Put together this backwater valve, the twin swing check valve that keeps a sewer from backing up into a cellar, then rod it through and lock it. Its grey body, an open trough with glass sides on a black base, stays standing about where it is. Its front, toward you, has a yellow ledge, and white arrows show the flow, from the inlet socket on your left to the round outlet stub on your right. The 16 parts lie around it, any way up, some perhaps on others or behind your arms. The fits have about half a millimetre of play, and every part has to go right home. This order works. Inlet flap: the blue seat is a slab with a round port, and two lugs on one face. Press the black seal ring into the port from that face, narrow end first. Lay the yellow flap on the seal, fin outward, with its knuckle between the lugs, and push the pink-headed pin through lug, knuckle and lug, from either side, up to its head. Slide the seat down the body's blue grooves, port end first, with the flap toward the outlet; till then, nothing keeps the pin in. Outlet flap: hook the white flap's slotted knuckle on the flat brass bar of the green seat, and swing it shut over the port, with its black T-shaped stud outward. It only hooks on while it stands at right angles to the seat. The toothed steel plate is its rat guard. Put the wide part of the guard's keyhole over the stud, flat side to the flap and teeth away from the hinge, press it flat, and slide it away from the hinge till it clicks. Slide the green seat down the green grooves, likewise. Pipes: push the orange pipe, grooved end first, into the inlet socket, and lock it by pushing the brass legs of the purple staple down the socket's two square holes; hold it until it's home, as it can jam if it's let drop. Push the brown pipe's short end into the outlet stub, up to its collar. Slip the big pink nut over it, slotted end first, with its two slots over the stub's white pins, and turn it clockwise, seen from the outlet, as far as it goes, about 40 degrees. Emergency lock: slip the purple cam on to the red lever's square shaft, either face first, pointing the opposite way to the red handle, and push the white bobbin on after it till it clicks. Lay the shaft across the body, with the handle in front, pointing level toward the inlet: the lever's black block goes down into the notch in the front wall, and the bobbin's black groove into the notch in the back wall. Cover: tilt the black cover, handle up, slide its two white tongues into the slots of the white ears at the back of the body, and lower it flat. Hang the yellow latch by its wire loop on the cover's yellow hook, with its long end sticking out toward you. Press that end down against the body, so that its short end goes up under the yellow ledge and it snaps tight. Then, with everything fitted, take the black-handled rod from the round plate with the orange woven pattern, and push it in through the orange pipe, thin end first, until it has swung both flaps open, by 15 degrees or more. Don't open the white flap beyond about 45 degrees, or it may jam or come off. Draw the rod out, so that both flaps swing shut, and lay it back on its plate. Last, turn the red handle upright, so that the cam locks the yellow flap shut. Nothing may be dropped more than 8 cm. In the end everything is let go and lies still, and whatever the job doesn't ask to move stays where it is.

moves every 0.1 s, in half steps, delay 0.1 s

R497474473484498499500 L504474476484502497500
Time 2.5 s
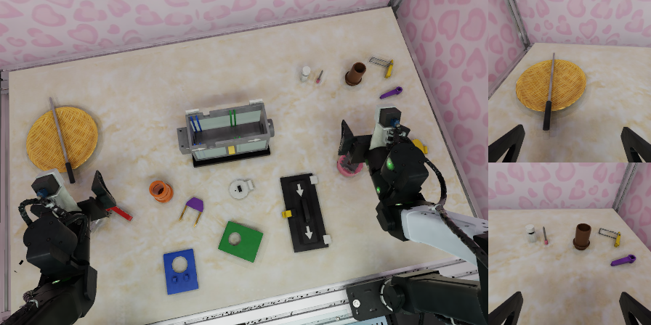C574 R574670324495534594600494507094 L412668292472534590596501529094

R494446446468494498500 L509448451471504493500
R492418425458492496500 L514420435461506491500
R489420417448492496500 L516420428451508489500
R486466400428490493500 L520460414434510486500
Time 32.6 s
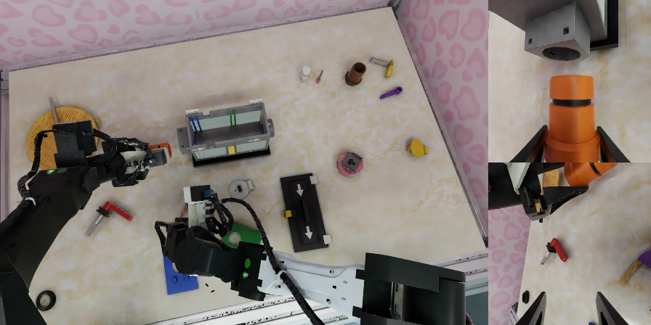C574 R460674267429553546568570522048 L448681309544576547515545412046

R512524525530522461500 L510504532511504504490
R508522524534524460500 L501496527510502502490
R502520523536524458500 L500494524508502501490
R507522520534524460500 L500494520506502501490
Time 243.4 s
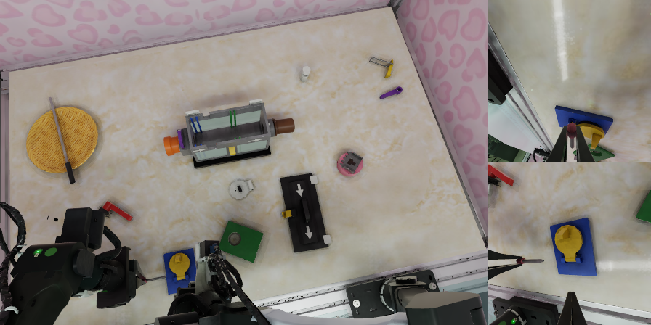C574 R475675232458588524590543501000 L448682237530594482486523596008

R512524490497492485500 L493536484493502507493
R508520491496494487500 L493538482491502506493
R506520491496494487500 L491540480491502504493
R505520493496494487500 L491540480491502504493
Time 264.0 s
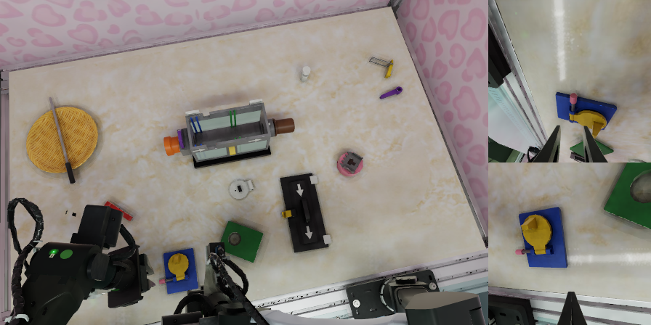C574 R482678230470593520595529506000 L453679238528594482481524595022

R480474500502502513500
R487490502501502506500
R493500503
R498502502
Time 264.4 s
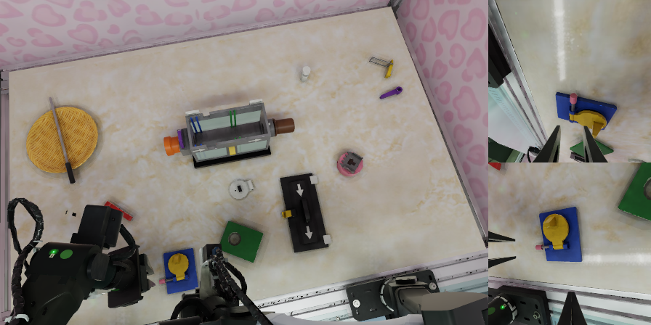C574 R479673230464591520593536505000 L453679238528594482481524595022

hold
hold
hold
R500504500
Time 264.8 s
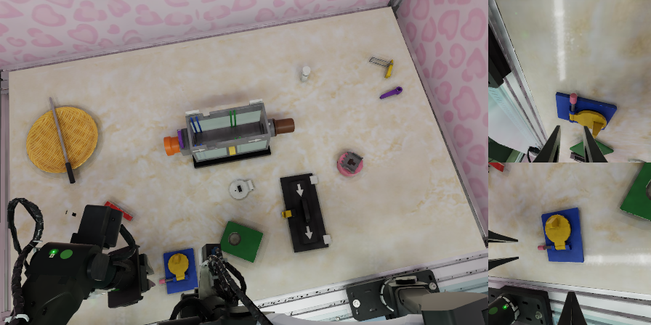C574 R479673230463591520593536505000 L453679238528594482481524595022

R502504500
hold
R502504500
R502504500
hold
R502504500500500500540 L485482514511506504500
R500504500500500500540 L471464527523514508500
R500504500500500500540 L458446539532520514500
R502504500500500498540 L452438540536524517500
R502504500500500498540 L449438533535526521500
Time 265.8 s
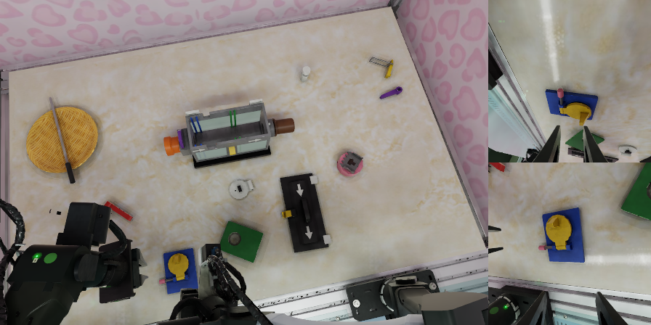C574 R479673230463591520593537505057 L449674243525597493485512598022

R502504500500500498527 L447442531532528522500
R502504500500500498511 L447442531532528522500
R502504500 L447440535534528523500
R502504500 L446440537536528523500
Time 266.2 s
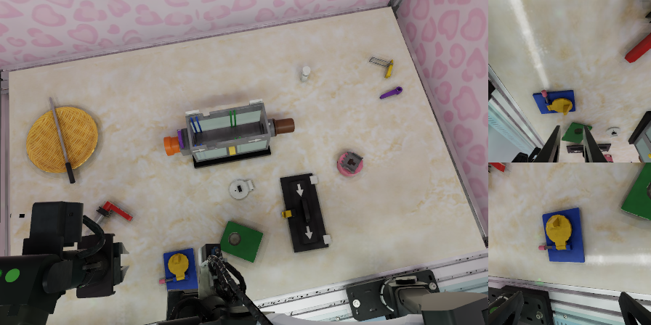C574 R479673230463591520593537505093 L442665250517598508495493600022

R502504500 L448438539536530523500
R484518511492492486500 L449436543538530523500
R468530520486486477500 L451436544538530523500
R468528517486484477500 L465452536531524518500
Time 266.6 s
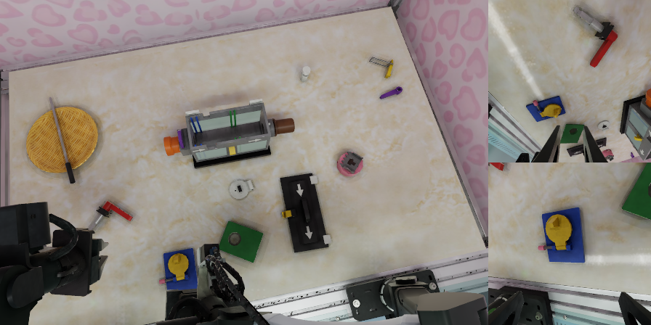C574 R477674230465592519594535505093 L435656254510597522507477597022

R479528516482482474500 L469454537529522518500
R489522506482478474500 L471456537530520516500
R484520501480478476500 L470452541532518516500
R492522499482480476500 L475454538530516514500
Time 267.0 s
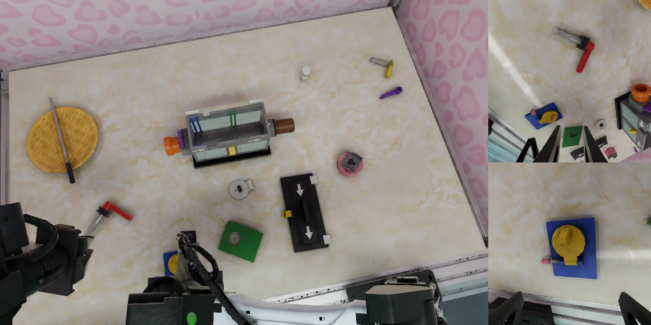C574 R470678234473596513596526509093 L430651257507595530517469594022

R500522502482482476500 L486462534524514511500
R504516501483484481500 L491470527521510508500
R504514499485486483500 L496474524517508505500
R504512499487488483500 L496476522517504505500
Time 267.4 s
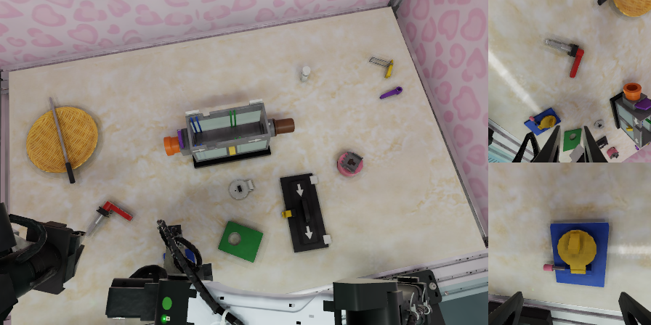C574 R467681235481598506597518513093 L428649259505594534522466591022

R500512498487488483500 L496476522515504505500
R502514500486488485500 L496476522515504505500
R508512499486490485500 L496480520513502505500
R514508499488492488500 L497486514509502504500
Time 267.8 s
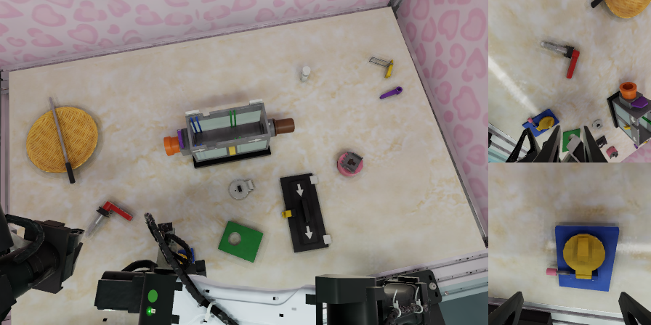C574 R465682236485599503598514517093 L427647260504593538524463590022

R513502496489494492500 L501492508506500501500
R513502494491496494500 L501498504
R511500496493496495500
R509500496493496497500
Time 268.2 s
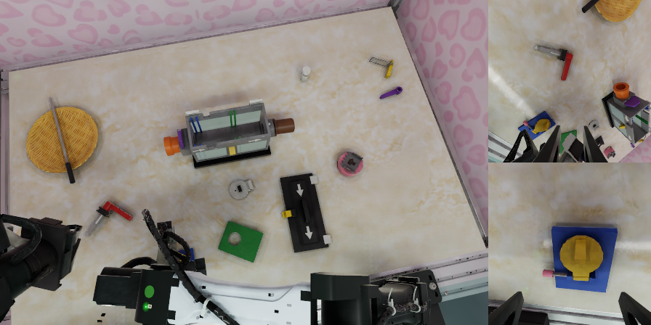C574 R465683236488599501598512518093 L427646262503591541524460588022

R507500497494498497500
R504500499
hold
hold
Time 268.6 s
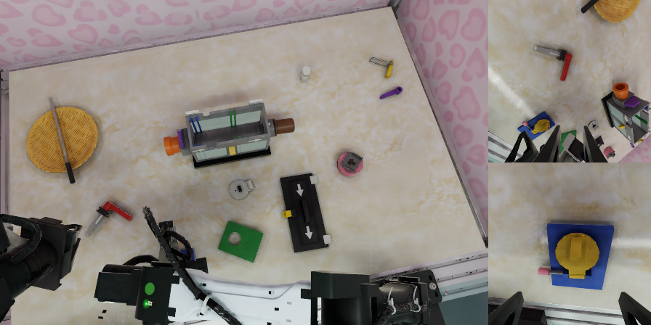C574 R466683236490599498598510519093 L427646262503591541524459588022

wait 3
R498514502
R496526501
R496528501
R498534500
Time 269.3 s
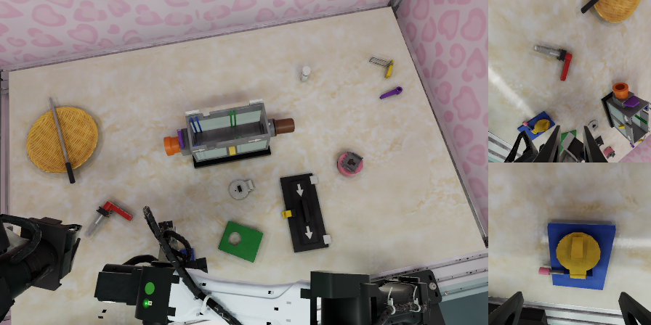C574 R466683236489599498598511519093 L427646262503591541524459588022

R502536500
R502536500
R502534500
R502532500
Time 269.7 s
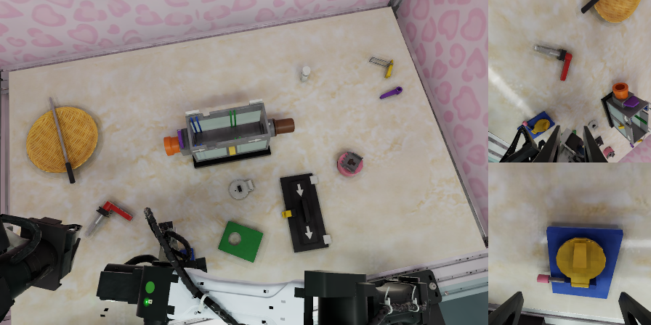C574 R465686236489599498598511519093 L427646262503591541524459588022

R504530501
R504530501
R504532501
R506528501
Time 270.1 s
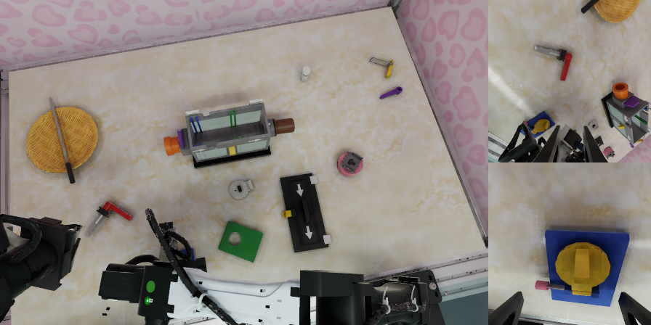C574 R465688236489599498598511519093 L427646262503591541524459588022

R506522501
R506518501
R506516501
R506516501
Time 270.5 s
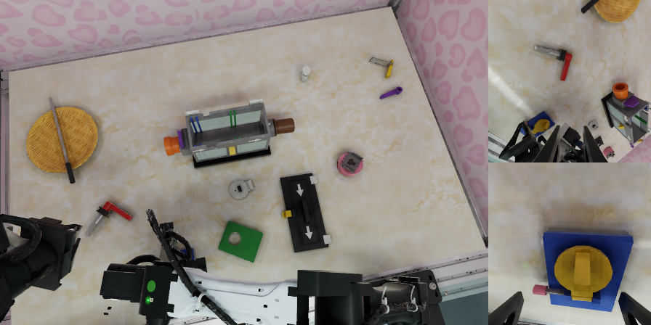C574 R465690236489599498598511519093 L427646262503591541524459588022

R506516501
R506514501
R504510501
R502504500
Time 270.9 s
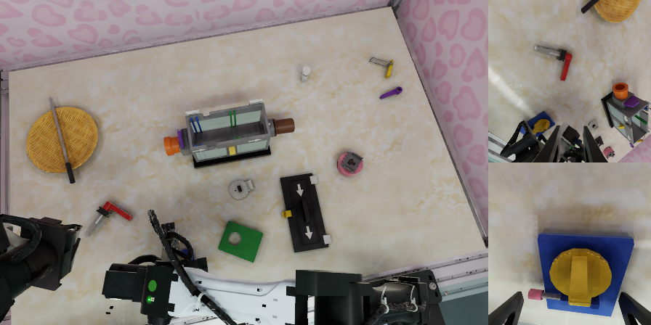C574 R466691236490599498598511519093 L427646262503591541524459588022

hold
hold
R500500500500500498460
R500500500500500498460
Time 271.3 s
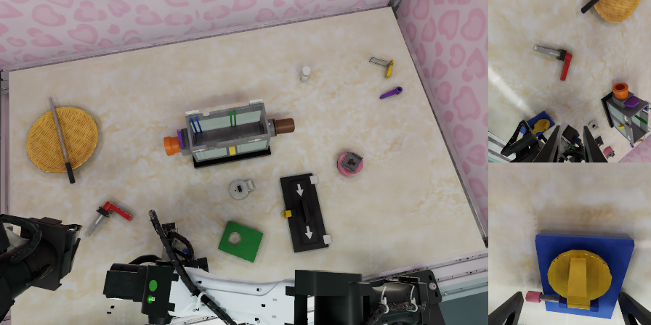C574 R466692236490599498598511519084 L427646262503591541524459588022

R500500500500500500476
R500498500500500500486
R500498502500500500486
R500498500500500500486
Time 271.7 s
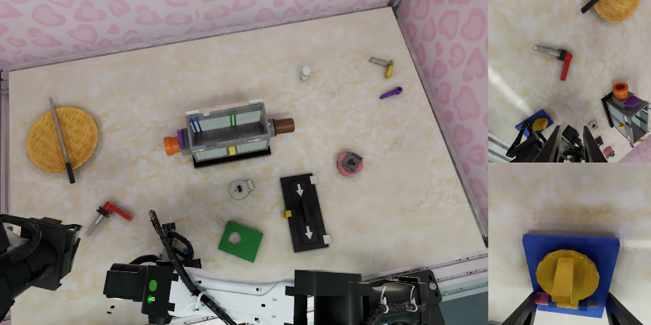C574 R466692236490599498598510519065 L427646262503591541524459588022

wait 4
R500490500
R500482500
R502460502
R503440505
R514434515493512505490
R526434525484526509490
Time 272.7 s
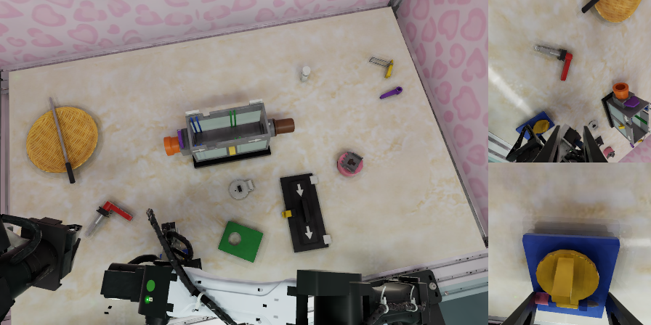C574 R467690236492600497598509518065 L427646262503591541524459588022

R539432532477536514490
R542428534472542519490
R535430531471544525490
R526436525471544527490
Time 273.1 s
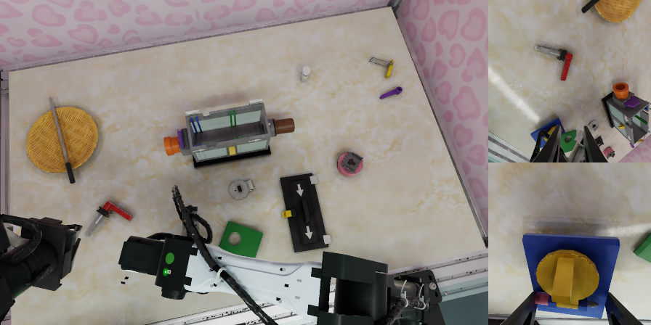C574 R475685243491599490600509501065 L427646262503591541524459588022

R524442523471544527490
R524444523471544527490
R524444525471544527490
R524442525471544527490
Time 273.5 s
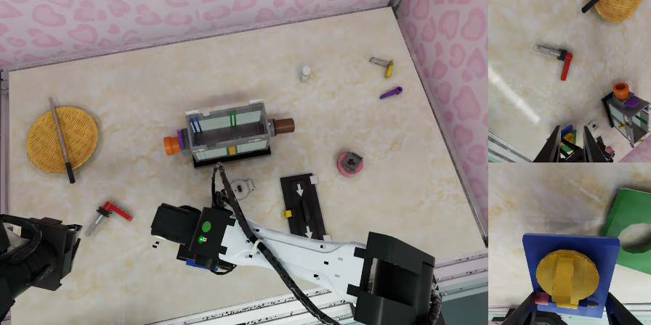C574 R483681249482596481596514476065 L427646262503591541524459588022

R520442524473540525490 L529498499508506501500
R519444520475534524490 L559498499518510503500
R517448517477530524490 L581496501526512505500
R519450516480530523490 L580490509532508504500
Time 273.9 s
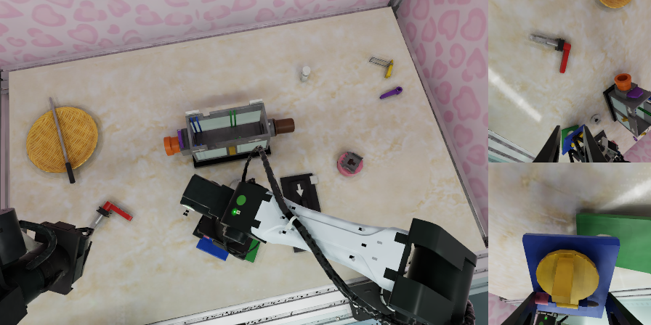C574 R489678255471593475588515455065 L435647260507590543530457585022

R523452519480528523490 L572490517532502504500
R523450520480528523490 L569492523534498504500
R519454520480528523490 L569496525534496504500
R517458515480528523490 L568498527538496503500
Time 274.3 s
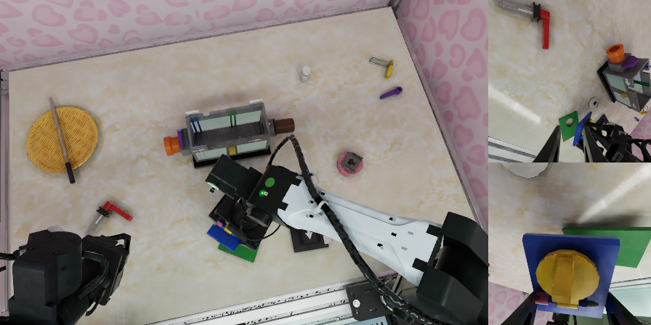C574 R495675261463589472579514440065 L450648258512584553540447575022

R514462511480526523490 L566498529538494503500
R509464506480526523490 L566502531540492501500
R503466505481526523490 L565504532541492499500
R498470502481526523490 L565506534541492497500
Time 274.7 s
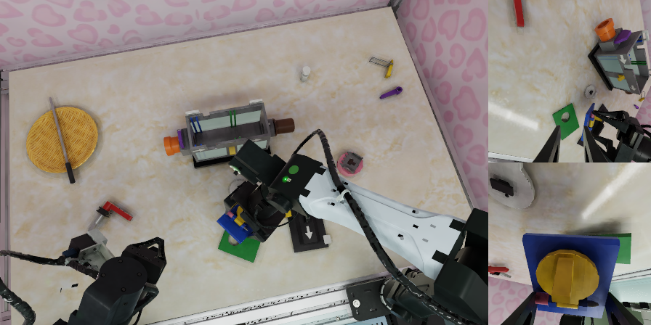C574 R500674264455585471568511427065 L464653256514577562547440565022

R492482499486518520490 L567510535539492497500
R488492498492512519490 L569512535540494495500
R486500497497504518490 L567512533540494495500
R487494495497502516490 L547494533534492492500
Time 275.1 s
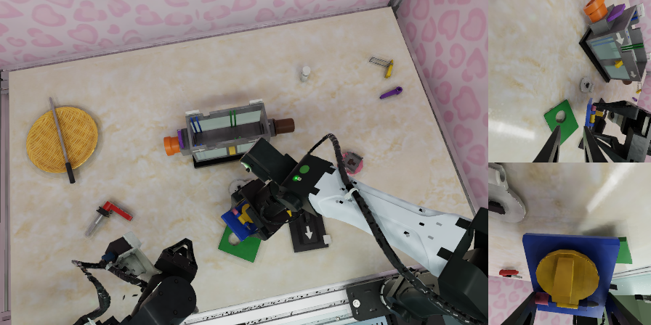C574 R501676265450582471560509421065 L475660257515570569552434555022

R484486497497502514490 L543486532532492490500
R484482497497500514490 L541482532530492489500
R487484494498500512490 L538496525528494493500
R489484492496500511490 L535498519523496494500
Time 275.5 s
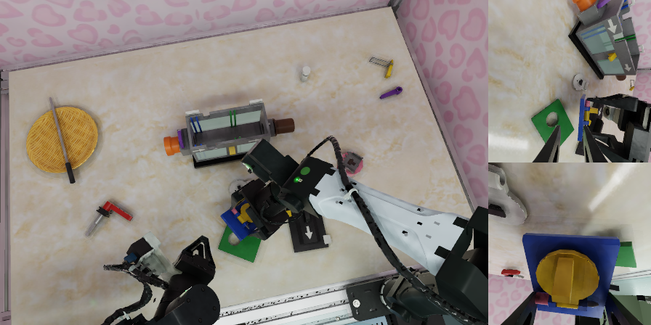C574 R500676266448581472560510420065 L483664258517563576552429548022

R491484492496500509490 L525488519521494494500
R493486493497500507490 L523484520520494493500
R495486495499500506490 L519486518518494493500
R496488497 L515490515517494495500
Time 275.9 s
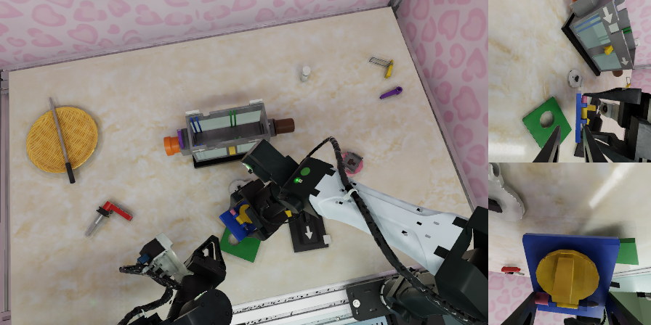C574 R500676265446579470559510420065 L487665259518559579552426543022

R498490500 L516492513515496497500
R498492500 L516492513515496497500
R500496500 L516494513515496497500
L510492512513496498500
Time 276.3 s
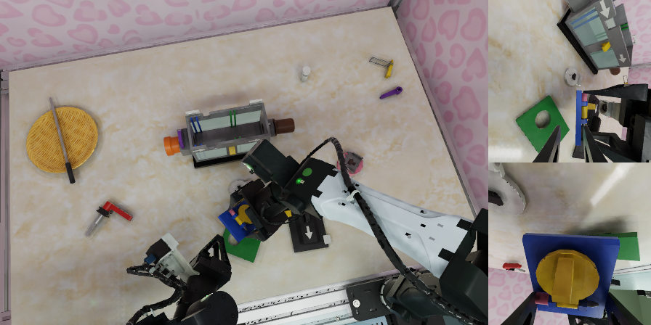C574 R499675265445578470559511420065 L489666259519557580552425541022

L506488511513496498500
L502484513511496498500
L500486510510496500500
L500488510508496501500
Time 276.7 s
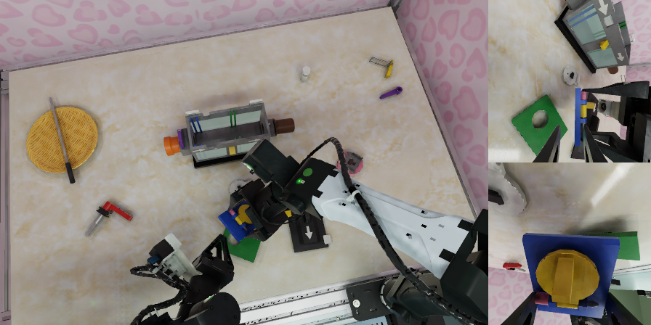C574 R499674265445578470559511420065 L491667259520555581551423539022

L498488510508496501500
L501490508508496501500
L501492506506498501500
L502494502
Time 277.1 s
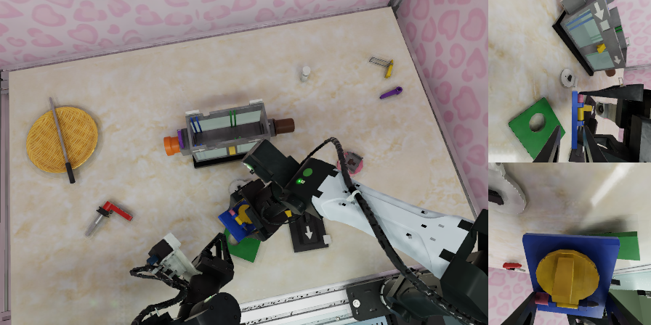C574 R499675265445578470559511420065 L490666260518553583550422538022

L502496502
hold
hold
hold
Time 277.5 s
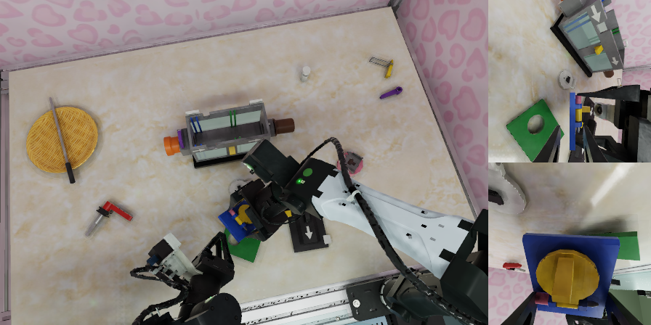C574 R499675265445578470559511420065 L490666260518552584551422537022

L504506513
L505514525
L508512524
L510510524
L516506521499504494500
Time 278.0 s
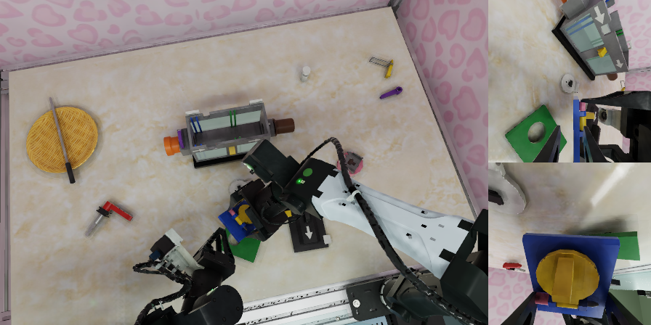C574 R499675265445578470559511420065 L490668263516552584552423538022

L516508521497504493500
L515506515497506493500
L515500515497506493500
L517500515499506494500
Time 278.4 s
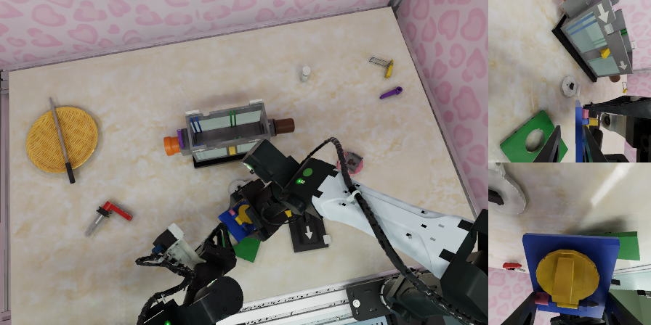C574 R499675265445578470559511420065 L490670266516552584552423538022

L516502513499504494500
L517502515499504494500
L517498517499504494500
L515498517499504494500
